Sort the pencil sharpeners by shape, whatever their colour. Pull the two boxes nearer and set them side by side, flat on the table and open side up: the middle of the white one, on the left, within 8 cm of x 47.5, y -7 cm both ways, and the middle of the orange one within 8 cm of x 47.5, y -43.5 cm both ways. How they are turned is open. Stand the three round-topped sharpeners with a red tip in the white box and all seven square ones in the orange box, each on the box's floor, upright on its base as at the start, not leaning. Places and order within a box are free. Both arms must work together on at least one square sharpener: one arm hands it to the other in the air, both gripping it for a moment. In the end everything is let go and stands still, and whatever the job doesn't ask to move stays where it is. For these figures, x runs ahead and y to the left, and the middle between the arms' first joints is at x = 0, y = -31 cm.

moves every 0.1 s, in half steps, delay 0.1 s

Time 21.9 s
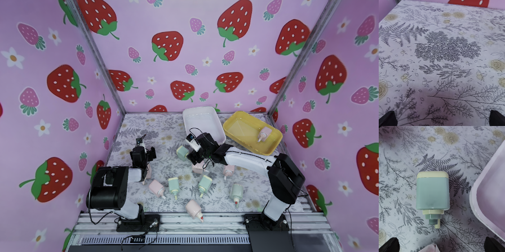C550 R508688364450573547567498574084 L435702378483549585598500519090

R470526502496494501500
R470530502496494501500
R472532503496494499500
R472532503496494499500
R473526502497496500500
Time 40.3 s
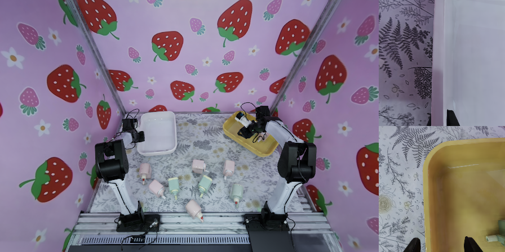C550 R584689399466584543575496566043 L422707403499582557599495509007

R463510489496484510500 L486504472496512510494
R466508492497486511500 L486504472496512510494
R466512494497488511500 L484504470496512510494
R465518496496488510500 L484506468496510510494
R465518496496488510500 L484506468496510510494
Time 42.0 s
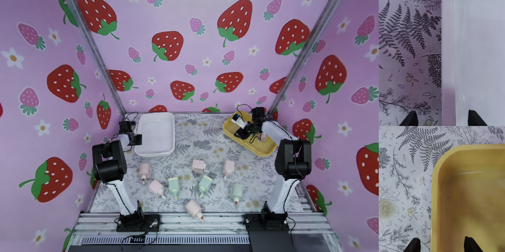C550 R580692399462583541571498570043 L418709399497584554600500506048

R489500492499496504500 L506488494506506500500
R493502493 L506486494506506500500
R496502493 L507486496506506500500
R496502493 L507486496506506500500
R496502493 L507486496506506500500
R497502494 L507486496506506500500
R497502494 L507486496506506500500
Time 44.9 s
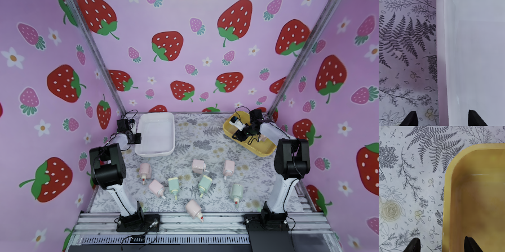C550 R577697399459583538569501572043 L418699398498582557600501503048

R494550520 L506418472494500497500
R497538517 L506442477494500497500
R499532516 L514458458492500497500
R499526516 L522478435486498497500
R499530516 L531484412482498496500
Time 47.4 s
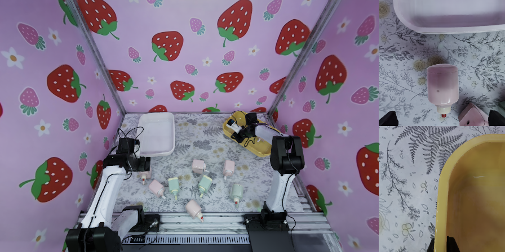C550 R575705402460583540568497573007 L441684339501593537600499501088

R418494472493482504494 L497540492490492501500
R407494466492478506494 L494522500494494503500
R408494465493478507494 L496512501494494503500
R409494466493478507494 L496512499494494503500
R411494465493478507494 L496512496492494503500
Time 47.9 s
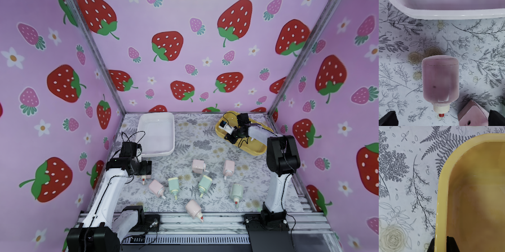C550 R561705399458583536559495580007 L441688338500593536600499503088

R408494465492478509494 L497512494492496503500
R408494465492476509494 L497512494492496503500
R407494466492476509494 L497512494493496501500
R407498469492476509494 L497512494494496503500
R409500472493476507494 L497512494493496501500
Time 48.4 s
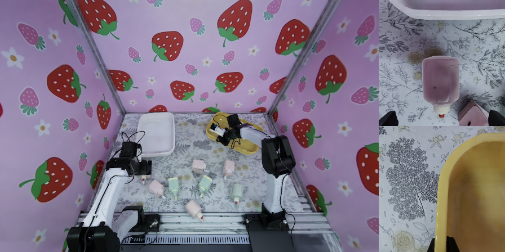C550 R548704395454584530550496587007 L441688338500593536600499503088

R409500475493476507494 L497512494492496503500
R411500473493476507494 L496512493492496503500
R409502472493476507494 L497512492492496503500
R409502472493474507494 L497512492492496503500
R412504472493476507494 L496512493492496503500
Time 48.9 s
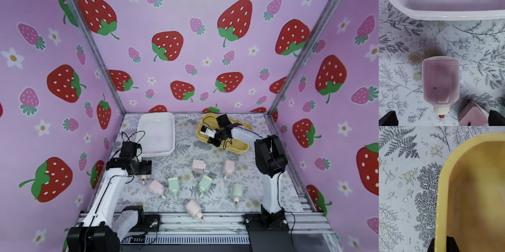C550 R532704391451584524538496592007 L441688338500593536600499503088

R419506473493476507494 L496512493492496503500
R432506475493480507494 L496512493492496503500
R442506476492482506494 L496512493492496503500
R449508478492484506494 L496512493492496503500
R455508478492484506494 L499510493494496503500
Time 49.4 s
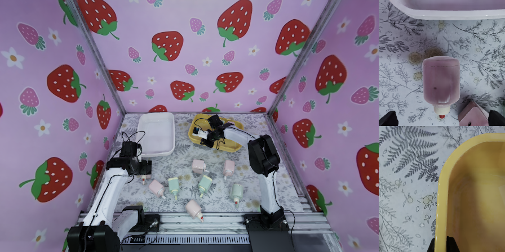C550 R522704390449584520530496595007 L441689338499594535600499504088

R457510478492484506494 L499506493
R463510478492486506494 L500504494
R463510478492486506494 L499504493
R462510476492486506494 L500504494
R459512476490486504494 L501504493
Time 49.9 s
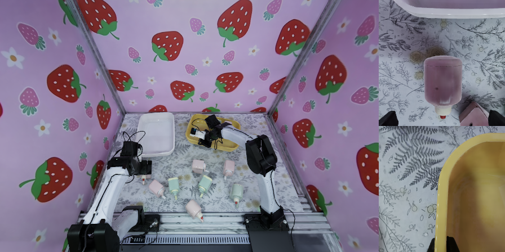C550 R519704389448583518527496596007 L441689338498594534600500505088

R462512476490486504494 L501504493
R469512477490488504540 L501504493
R476510476490490504540 L500504494
R482508482493492504532 L501504493
R493504496496498501506 L501504493
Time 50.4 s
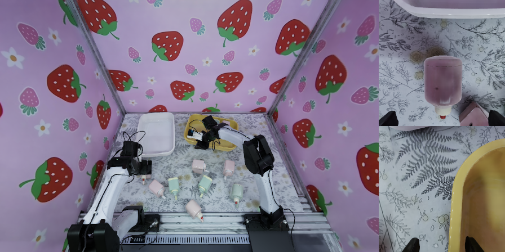C550 R515705386446583513522499598046 L441689338498594534600500505088

R499506504 L500504494
R500506506 L500504494
R500506506 L500504494
R500506506 L500504494
R500506506 L500504494
R500506506 L500504494
R500506506 L500504494
R500506506 L500504494
R500504506
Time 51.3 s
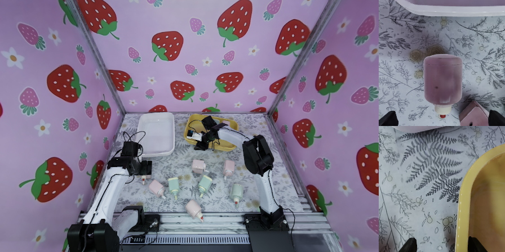C550 R514705386446583512521500598050 L441689338498594533600500505088

R500502506
R501498504
R500498503
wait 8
R506470500 L500526514
R510440499 L502552527
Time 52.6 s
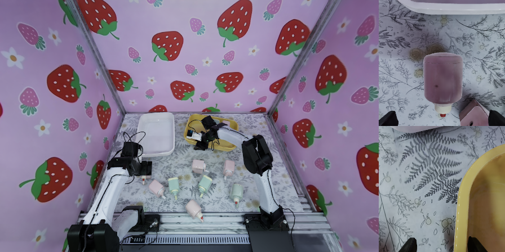C550 R514706386446583511521500598050 L441690337498594533600500505088

R507440499 L500550528
R510424493 L500548537
R516410487 L499540544508500500500
R518388484 L499548544508500500500
R525386463504498501500 L499546538507500499500
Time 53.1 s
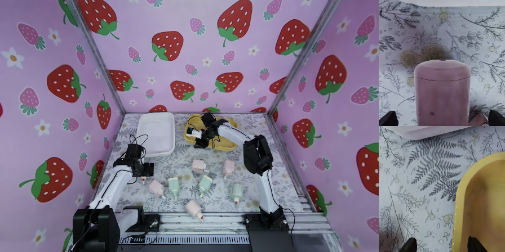C550 R514699386447584509521503598050 L441701340498596529600500505088

R531396438506498500500 L497536537508500500500
R535416419504496496500 L497526537510500499500
R536446409501496493500 L499514530508500500460
R536470409503498492500 L497506523508500500460
R534484404503498489500 L497500517506500500473
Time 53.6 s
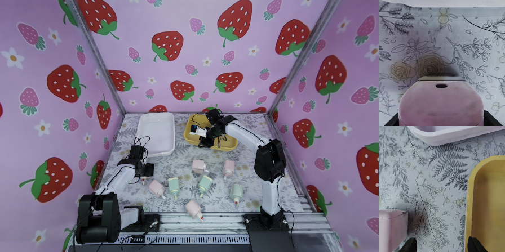C550 R520685373448585508520504598050 L441708343498595530600501505055

R534484407506498489500 L497500514504500499489
R531474415508500491500 L499500516504500499489
R532474422508500491500 L500500514506500500489
R521494433510502493538 L500470514
R510518439508502491538 L497440514
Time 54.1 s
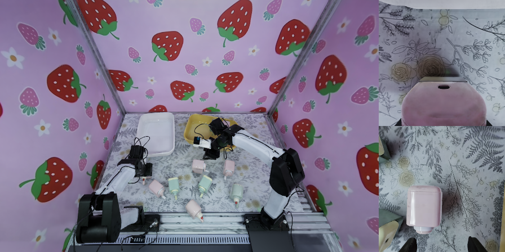C550 R525684356452588505518504598059 L441708343498595530600501505055

R506522460507502493520 L497440514
R499516484508504497500 L497416525508500500490
R496506507511506500500 L499406527507500499490
R494508509511504500500 L499398524
R496506504508502500500 L497398540507500499490
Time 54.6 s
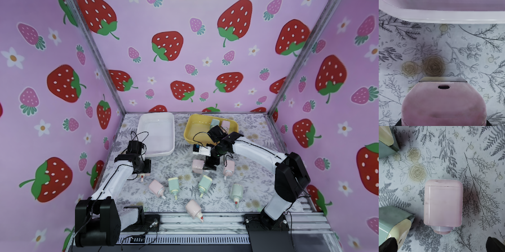C550 R524689350455589505518504598087 L441695345498595531600501505055

R500504503507502499500 L496410550
R504504501506502497500 L495422557
R506506500506502497500 L493440572
R507506499506502497500 L492450582
R506506497506502497500 L493456589
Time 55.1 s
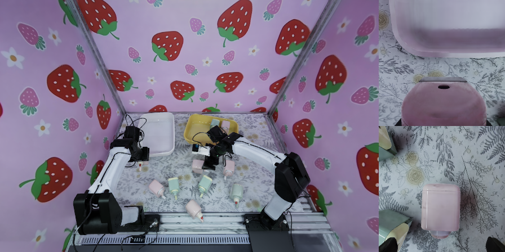C550 R524689350454588506518503598087 L440683354498595531600501505055

R506504497504502496500 L490462595504500499490
R507502499504502496500 L489466599507498499490
R507502499 L486470599507498499490
R507502499 L485472600507500499490
R507502499 L485472598507500499490
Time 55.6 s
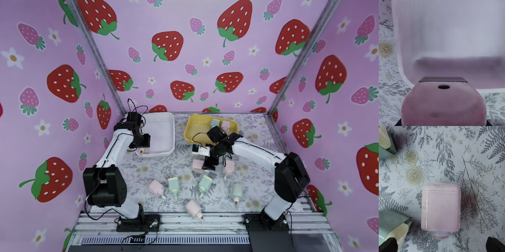C550 R524689350454589506518503598087 L439679373497595530600501506055

R507502499 L485472592507500499490
R507502499 L489476568507500499490
R506502497 L489484557
R503498497 L489490548
R500494500 L489490551
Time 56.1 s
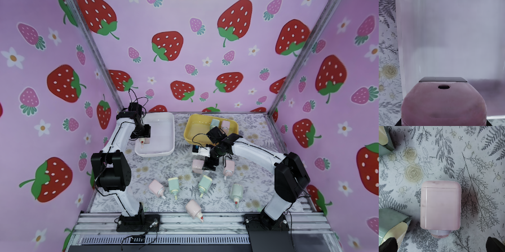C550 R524691350456590507518502598087 L438678385497595530600501507055

R500490503 L489490548
R500490503 L489488542
R499490501 L489486534507500499490
R499490501 L490492530507500499490
R499490501 L492498525507500499490
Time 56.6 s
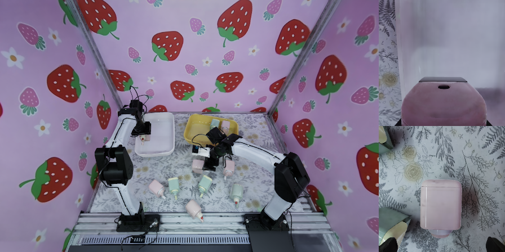C550 R524691350457590507519501598087 L438679390497595530600501507055

R499490501 L492502525507500499490
R499490501 L490506527507502499490
R500490500 L490506527507502499490
R500490500 L492506525507500499490
R500494500 L492504523507500499490
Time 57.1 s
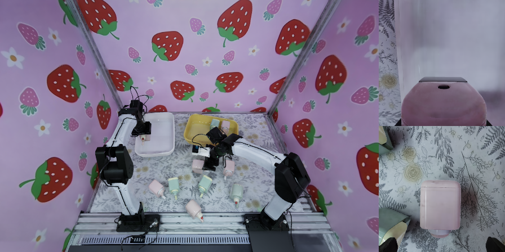C550 R524690350456589508519501598087 L438680391497595530600501507055

L492502520506502497490
L492502520
L493500518
L493500518
L493500518
L493500518
L493498518
L493500518
L493500518
L493500518
L493498518
L493500518
L494498517
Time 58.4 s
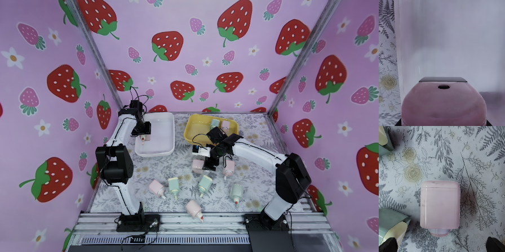C550 R524690350456589508519500598087 L437680391497595530600501507055

L497496517506502500490
L497496517506502500490
L497494517506502500490
L497496517506502500490
L497496517506502500490
L497494517506502500490
L497494517506502500490
L497494517506502500490
L497494517506502500490
L497494517506502500490
L499492516506502500490
L497490514506500500490
L499488510506500500490
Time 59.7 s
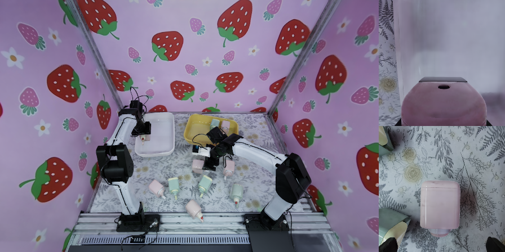C550 R524690350456589508519500598087 L437681392497595530600501507055

L499490507
L497492506
L499492504
R486524503 L497520503
R472548503 L497550500
R462568504500502500500 L497578497
R458582506 L499588496
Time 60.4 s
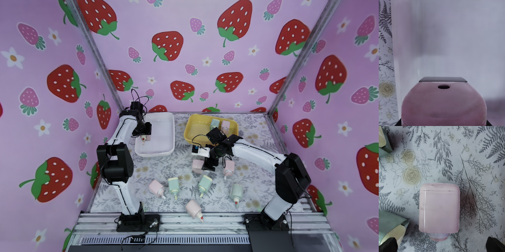C550 R523692350454589509518499598088 L437686393497595530600501507055

R468572507 L496558507507500499490
R473560513 L496552516510500499490
R475550514 L496558516510500499490
R482542513500506497460 L499562510
R490538507499504496460 L500558503
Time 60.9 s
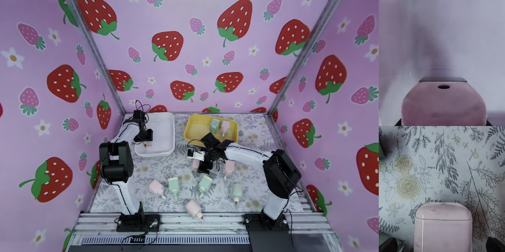C550 R517701351453588508518500598078 L437699392497595531600501507055

R499530504499504496475 L500538503
R500528503499504493490 L500522506
R500498503499504493491 L500514503503500500521
R501468504499504493491 L500512500500500500521
R501458504499504493490 L500514494497500500516
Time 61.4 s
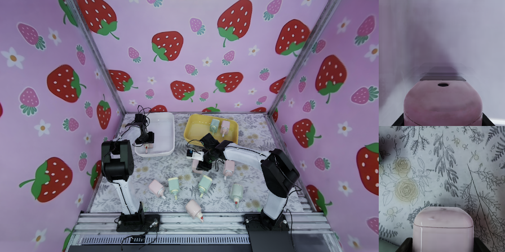C550 R516701351453588508519501598054 L437704394497594534600500507067

R506416514501510496490 L501482482
R513380524504518499490 L503450472493498499500
R526380534504528499490 L505430452487490499500
R536394538504536501490 L511416435487484499500
R545428539501540499490 L514414421486478497500
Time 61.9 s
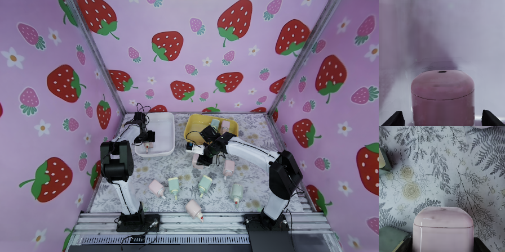C550 R517686353454588511525501597054 L437700392497595532600500508075

R552460541497544494490 L517438404480470497500
R550472546499546496490 L522462392473466496500
R540472545503542497490 L519480398472466497500
R540468551506544500490 L517490390470464496500
R540464554508546500490 L517492381469460494500
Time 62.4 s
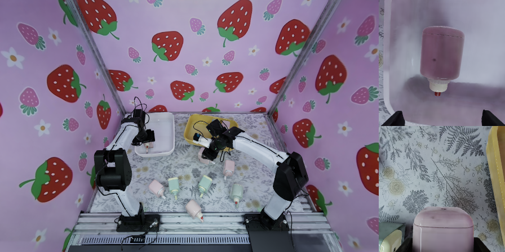C550 R527682359461590519549503587054 L440688379496597524597498525075

R537462551510542501490 L515496385470464496500
R538460555510544501490 L517492384470464496500
R541460558510544501490 L518492383469462494500
R537460556511542503490 L517494390472464494500
R541462558510544501490 L519492384472462492514
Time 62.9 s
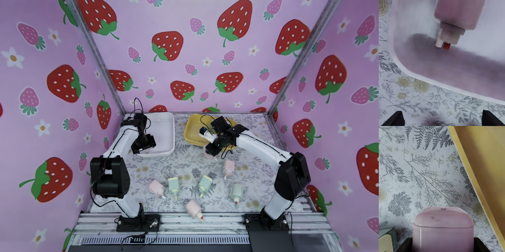C550 R535681366468591527569503573054 L443686364497599511590498544075

R543464556510546501490 L522490378470462490514
R537464554511542500490 L521492388472466489508
R540466556511544500490 L522490384470464487500
R543468559510546499490 L524492380469462486500
R540470556508542500490 L524494385470466487500
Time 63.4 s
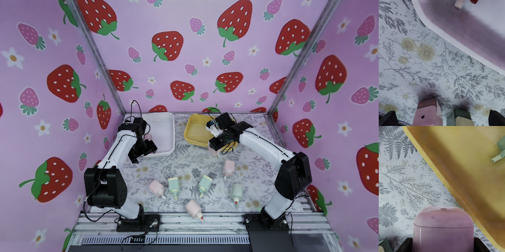C550 R541678372475590535584502555054 L446683349503600502579497561088

R545476559508544497490 L525490381470464485500
R548486559506548497490 L526490380470464485500
R543494554503542494490 L524492388472468486500
R548494559503548494490 L525512392472470486500
R554490565503552494490 L525534398473472487500
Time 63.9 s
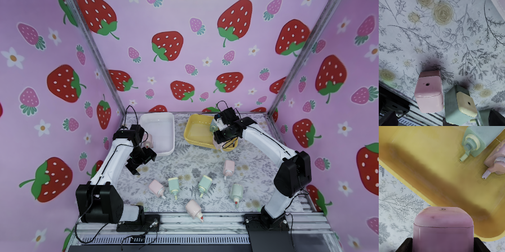C550 R548675379482590541593502536054 L449680336511599497568495573088

R562488570504560496490 L524550414475478492500
R570486572506562494490 L520548441482484496500
R571490568504562493490 L514530466489490497500
R564490561503558494490 L508518475490494499500
R553494549503548494490 L506508475492496500500
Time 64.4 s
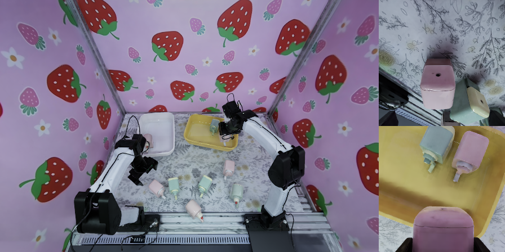C550 R559672390497590544600502502054 L453687327516598491560498580088

R547500541501542493490 L503506472489496500500
R543506534503536492490 L501506467489496500500
R538506535503532492490 L503506466489496500500
R534506531503526492490 L503506466487496501500
R528508528503522492490 L501506465486498500500
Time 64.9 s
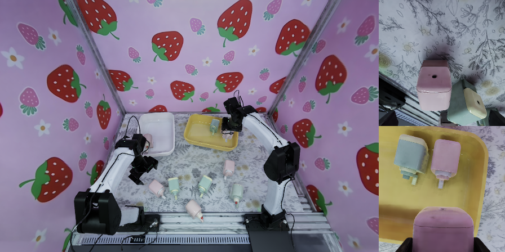C550 R563673394504590543599502485054 L453687328516598492560497580088

R523510523506516491490 L501506465486498500500
R520516520506514491490 L501506465486498500500
R518520521506512491490 L501506465486498500500
R518522521506512491490 L501506465486498500500
R518516521506510491490 L501506465486498500500
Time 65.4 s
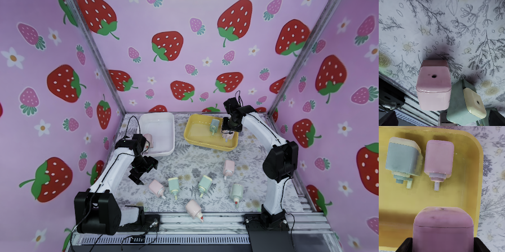C550 R565675395507590542598502480054 L453687328516598492560496580088

R517510523506510491490 L501506465487498501500
R517506523506508491490 L501504467487498501500
R516506521506508491490 L500502475490498501500
R516506521506508491490 L500500480493498501500
R516506521506508491490 L500500483494498500500
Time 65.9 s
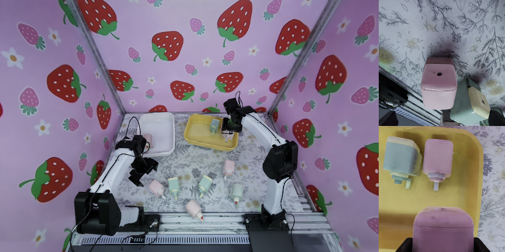C550 R565675395507590542598502479054 L453688326516598489559499581088

R516506521506508491490 L500500483494500500500
R516506521506508491490 L500500483494500500500
R514506520506506491490 L500500483494500500500
R510502516506504494490 L500500483494500500500
R504496510 L500500483494500500500
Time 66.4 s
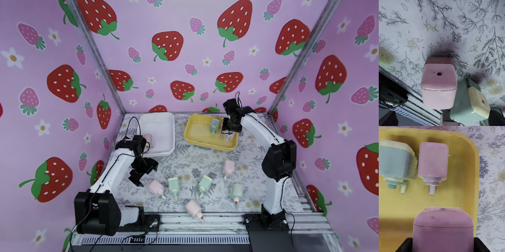C550 R567677397511590543597500477054 L453688326517598489559499581088

R503494506 L499500484
R501494504 L500502489
R501496501 L500502494
R503496500
R503496500
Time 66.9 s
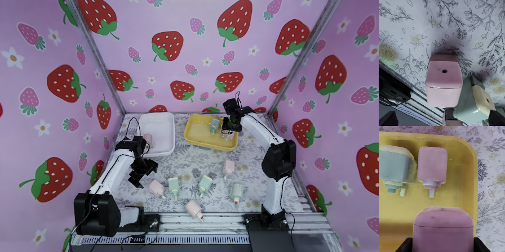C550 R567677398511589544597499476054 L453688324517598487559501581088

R501496501
R501496501
R500496500
R503496500
R503496500
R501496501
hold
R500496500
R500496500
R501524499 L507528499499502501500
R501552499 L514556497499506501500
R501578496 L518576499
R500578500 L517580508
R496546510508500503490 L513558518508498500500
R494536517511500503490 L511548523511498500500
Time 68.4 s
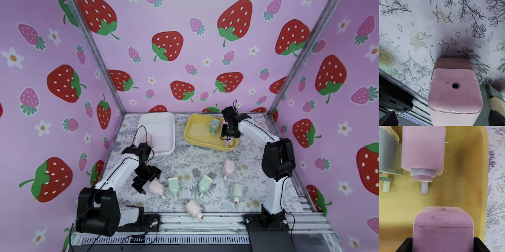C550 R568692395513591540597497476054 L455701319515597481562505578088

R494538517510500504490 L510542524513498499500
R497544511507500501490 L509532520510498499460
R499542504 L506518517507498499460
R497532506 L506506520506498500473
R499522504 L504504516504498501488
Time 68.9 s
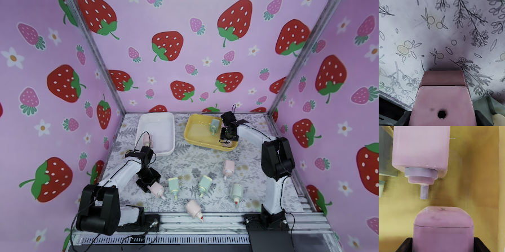C550 R567699396512589543597499476054 L457705320516597484562502579056

R499514504501500501522 L501474516504498501489
R499510501500500500522 L501444516504500501489
R500510500500500500515 L501440516
R497478489 L501408518507500501490
R493446479 L501384513
